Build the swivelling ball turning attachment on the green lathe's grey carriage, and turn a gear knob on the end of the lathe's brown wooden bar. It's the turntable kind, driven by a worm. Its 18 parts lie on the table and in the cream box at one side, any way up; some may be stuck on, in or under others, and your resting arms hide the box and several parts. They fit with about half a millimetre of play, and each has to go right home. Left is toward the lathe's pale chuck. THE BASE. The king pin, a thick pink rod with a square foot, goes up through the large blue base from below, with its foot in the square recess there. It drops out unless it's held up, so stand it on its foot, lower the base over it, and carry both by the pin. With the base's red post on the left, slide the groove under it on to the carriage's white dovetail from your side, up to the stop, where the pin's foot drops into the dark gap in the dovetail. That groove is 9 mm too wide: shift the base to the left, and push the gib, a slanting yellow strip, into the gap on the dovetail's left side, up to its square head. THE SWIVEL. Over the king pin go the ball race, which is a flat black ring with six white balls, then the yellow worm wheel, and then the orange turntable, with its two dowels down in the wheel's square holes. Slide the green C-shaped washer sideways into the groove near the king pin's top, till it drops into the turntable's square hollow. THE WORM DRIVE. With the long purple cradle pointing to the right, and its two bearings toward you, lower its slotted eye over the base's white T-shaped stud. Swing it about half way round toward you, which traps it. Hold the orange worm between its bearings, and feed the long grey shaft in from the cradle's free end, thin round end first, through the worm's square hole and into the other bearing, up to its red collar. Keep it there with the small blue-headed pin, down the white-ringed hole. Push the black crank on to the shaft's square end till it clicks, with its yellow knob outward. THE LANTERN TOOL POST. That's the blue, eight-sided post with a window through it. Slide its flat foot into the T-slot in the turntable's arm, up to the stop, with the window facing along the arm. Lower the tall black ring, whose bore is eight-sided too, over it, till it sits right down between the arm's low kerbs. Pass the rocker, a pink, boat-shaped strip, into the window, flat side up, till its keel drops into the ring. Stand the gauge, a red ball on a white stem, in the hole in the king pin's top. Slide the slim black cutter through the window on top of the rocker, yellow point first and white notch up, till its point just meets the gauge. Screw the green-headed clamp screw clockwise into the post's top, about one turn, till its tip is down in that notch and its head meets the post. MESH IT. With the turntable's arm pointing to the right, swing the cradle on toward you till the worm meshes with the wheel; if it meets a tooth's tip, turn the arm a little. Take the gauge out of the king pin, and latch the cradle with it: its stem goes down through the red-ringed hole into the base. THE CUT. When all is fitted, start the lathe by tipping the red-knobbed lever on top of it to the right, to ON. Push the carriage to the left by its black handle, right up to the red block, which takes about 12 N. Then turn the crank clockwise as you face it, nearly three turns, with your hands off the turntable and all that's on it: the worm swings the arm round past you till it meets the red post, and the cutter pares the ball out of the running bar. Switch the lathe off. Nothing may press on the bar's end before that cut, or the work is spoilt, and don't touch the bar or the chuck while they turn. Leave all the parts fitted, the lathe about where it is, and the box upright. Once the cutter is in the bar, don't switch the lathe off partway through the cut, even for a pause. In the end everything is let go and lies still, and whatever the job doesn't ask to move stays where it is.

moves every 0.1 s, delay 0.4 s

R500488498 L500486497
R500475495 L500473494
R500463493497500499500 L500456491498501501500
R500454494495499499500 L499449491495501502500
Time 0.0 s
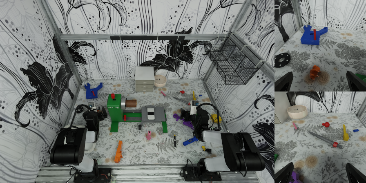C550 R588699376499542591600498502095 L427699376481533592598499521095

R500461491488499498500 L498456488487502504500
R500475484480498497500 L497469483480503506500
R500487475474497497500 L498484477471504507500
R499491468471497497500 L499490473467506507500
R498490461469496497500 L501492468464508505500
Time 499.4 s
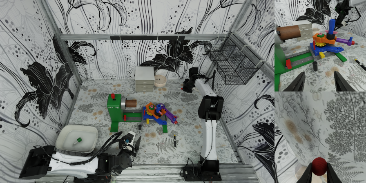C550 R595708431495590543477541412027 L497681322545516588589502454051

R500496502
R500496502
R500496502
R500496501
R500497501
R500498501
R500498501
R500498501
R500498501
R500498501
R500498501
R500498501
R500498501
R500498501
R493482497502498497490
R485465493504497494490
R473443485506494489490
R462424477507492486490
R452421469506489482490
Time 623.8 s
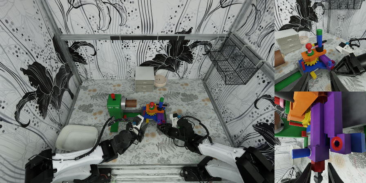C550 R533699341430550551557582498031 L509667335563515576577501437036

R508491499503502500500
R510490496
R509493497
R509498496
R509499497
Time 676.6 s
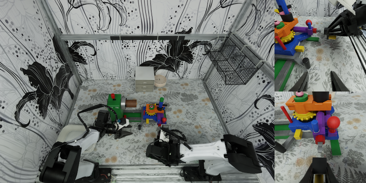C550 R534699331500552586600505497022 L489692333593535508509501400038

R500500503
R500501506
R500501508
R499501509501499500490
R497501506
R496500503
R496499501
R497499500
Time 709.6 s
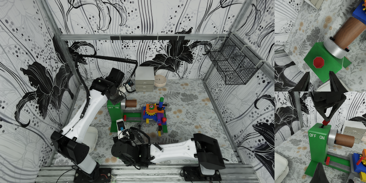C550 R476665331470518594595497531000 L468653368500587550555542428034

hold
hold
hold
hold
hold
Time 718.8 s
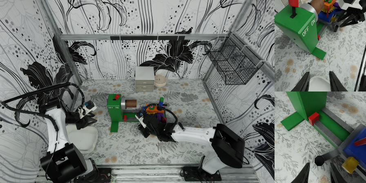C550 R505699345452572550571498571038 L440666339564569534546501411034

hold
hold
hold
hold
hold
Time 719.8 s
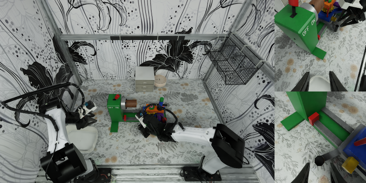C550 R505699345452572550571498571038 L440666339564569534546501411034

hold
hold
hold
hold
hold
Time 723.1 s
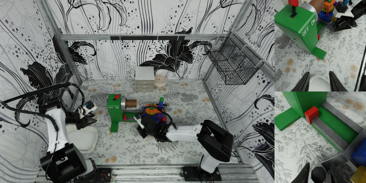C550 R503708348452571551571498571038 L440666339564569534546501411034

hold
hold
hold
hold
hold
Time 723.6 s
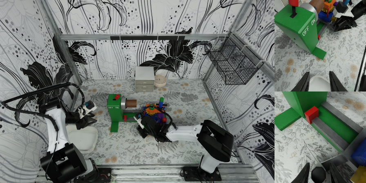C550 R503708348452571551571498571038 L440666339564569534546501411034

hold
R500500500500500500469
R499500500500500500470
R500500500500500500486
R500500501500500500488
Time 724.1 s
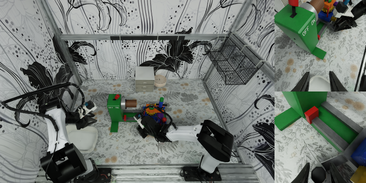C550 R503708348452571551571498571038 L440666339564569534546501411034

R500500500500501500488
R500500500500500500488
hold
hold
hold
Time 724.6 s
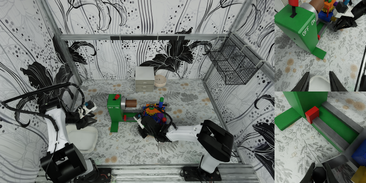C550 R503708347451571550570498571020 L440666339564569534546501411034

hold
hold
hold
hold
hold
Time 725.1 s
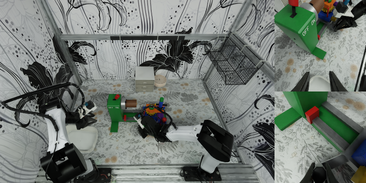C550 R503708347451571550570498571020 L440666339564569534546501411034

R496500500
R492500501
R488500501
R484500502
R481499503
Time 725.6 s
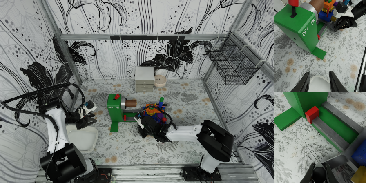C550 R503708347451571550570498571020 L440666339564569534546501411034

R477499503
R470499503
R466499503
R463499503
R463499503501499503490
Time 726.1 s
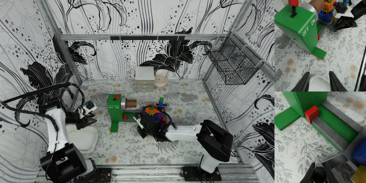C550 R502708347453572550571497570020 L440666339564569534546501411034

R464499503501499503490
R464499503501499503490
R463499503502499503490
R462499503502499503490
R462499503502499503490
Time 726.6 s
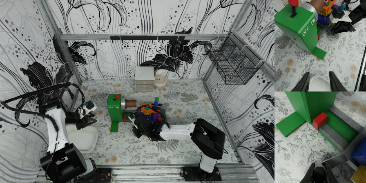C550 R494708347454573550571497570020 L440666339564569534546501411034

R463499503502499503490
R463499503502499503490
R463499502502499503490
R464499502502499503490
R466499502502499503490
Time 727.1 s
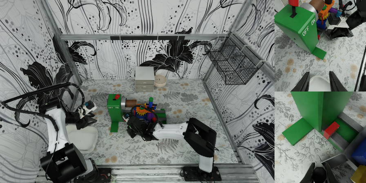C550 R485708348454573550571497570020 L440666339564569534546501411034

R469499502502499503490
R475499502502499503490
R477499502502499503490
R477499502502499504490
R476499502502499504490
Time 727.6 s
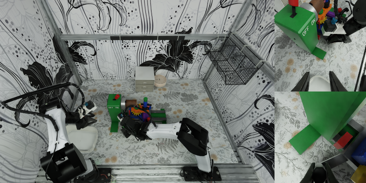C550 R478708348454573550572497570020 L440666339564569534546501411034

R474499503503498504490
R471499502503498505490
R470499503503498505490
R470499503504497506490
R470498502505497507490
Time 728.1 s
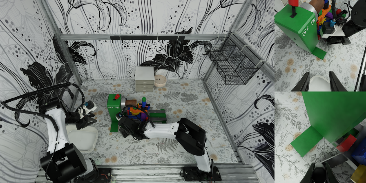C550 R476708348455574550572497569021 L440666339564569534546501411034

R470498502505497507490
R470498503505497508490
R470498503505497508490
R470498503505497508490
R470498502505497508490
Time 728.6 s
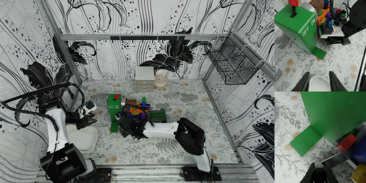C550 R476708348458577549573496568021 L440666339564569534546501411034

R470498502505497508490
R470498503505497508490
R470498503505497508490
R470498502505497508490
R470498503505497508490
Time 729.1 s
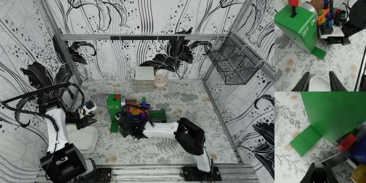C550 R476708348458577549573496568021 L440666339564569534546501411034

R470498502505497508490
R470498502505497508490
R470498503505497508490
R470498503505497508490
R470498502505497508490
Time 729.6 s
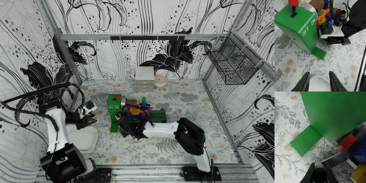C550 R476708348458577549573496568021 L440666339564569534546501411034

R470498502505497508490
R470498503505497508490
R470498503505497508490
R470498502505497508490
R470498502505497508490
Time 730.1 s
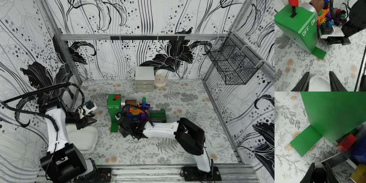C550 R476708348458577549573496568021 L440666339564569534546501411034

R470498503505497508490
R470498503505497508490
R470498502505497508490
R470498503505497508490
R470498502505497508490
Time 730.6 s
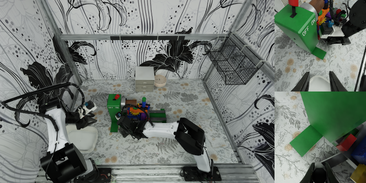C550 R476708348458577549573496568021 L440666339564569534546501411034

R470498502505497508490
R470498503505497508490
R470498503505497508490
R470498502505497508490
R470498502505497508490
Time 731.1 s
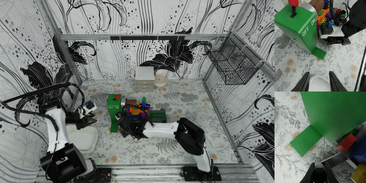C550 R476708348458577549573496568021 L440666339564569534546501411034

R470498503505497508490
R470498503505497508490
R470498503505497508490
R470498502505497508490
R470498503505497508490
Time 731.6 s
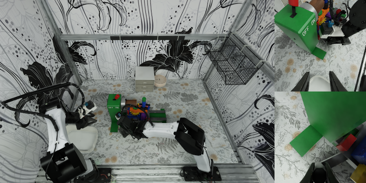C550 R476708348458577549573496568021 L440666339564569534546501411034

R470498503505497508490
R470498502505497508490
R470498502505497508490
R470498502505497508490
R470498502505497508490
R470498503505497508490
R470498503505497508490
R470498502505497508490
R470498503505497508490
R470498503505497508490
R470498503505497508490
R470498503505497508490
R470498502505497508490
R470498503505497508490
R470498503505497508490
R470498502505497508490
R470498503505497508490
R470498503505497508490
R470498503505497508490
R470498502505497508490
R470498502505497508490
R467498503505497508490
R464498503505497508490
R464498503505497508490
R461498503506496509490
R458498503506496509490
R458498503507496510490
R458498503507495510490
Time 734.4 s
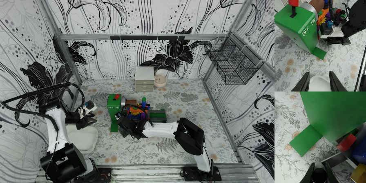C550 R476708348460578548573496568021 L440666339564569534546501411034

R458497503508494511490
R458497503508494511490
R458497503508494511490
R458497503508494511490
R458497503508494512490
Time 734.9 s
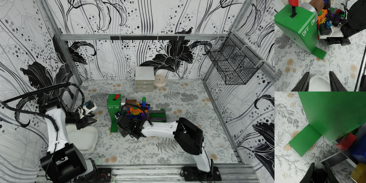C550 R476708348462579548574495567021 L440666339564569534546501411034

R458497503508494512490
R458497503508494512490
R458497503508494512490
R458498503508494512490
R458497503508494512490
